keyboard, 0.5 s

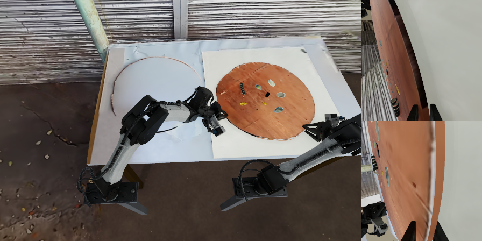R 566 826 415, -60 56 57, 43 83 -36, 18. L 205 830 483, 85 51 11, -50 86 -11, 13. Camera 860, 0 88 48, 100 0 0

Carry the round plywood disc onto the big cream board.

R> a1 f9 j2 x18 L> a1 f10 w1 j2 x13
